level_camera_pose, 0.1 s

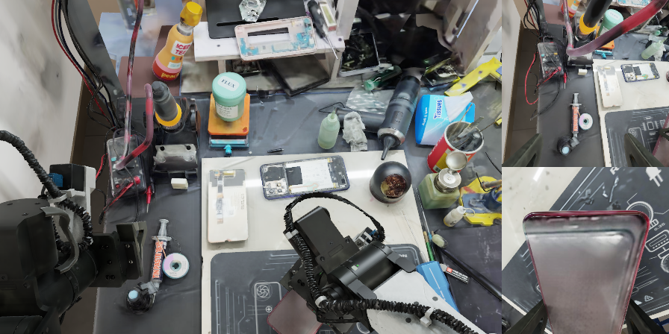R 102 745 165, -10 98 14, 75 17 -64, 72. L -182 584 214, 19 69 70, 98 -20 -6, 77. Camera 811, 0 88 47, 100 0 0
R525686291490598514575517436072 L454646304519569570598480494077

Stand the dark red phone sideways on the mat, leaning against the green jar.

R525681293481596522576528442031 L462645308531553579594468485076
